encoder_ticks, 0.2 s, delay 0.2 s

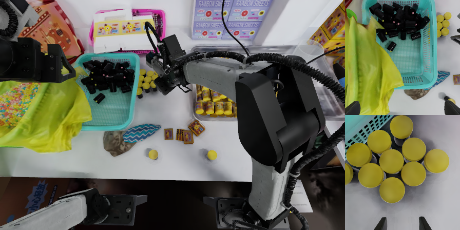R joints 30 122 89 -25 -8 -15, 440 58 55, 38 39 -84, 74 -68 1, 37. L joints 14 78 98 -83 7 12, 281 278 304, 47 0 -88, 0 -100 0, 94. Camera 57 0 554, 44 2 -90, 2 -100 -2
2394,3436,3060,1765,1954,1879,37,2203,2934,3168,1100,2122,2185,94

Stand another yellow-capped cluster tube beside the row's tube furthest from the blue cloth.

2399,3448,3080,1762,1930,1869,37,2203,2934,3168,1100,2122,2185,94
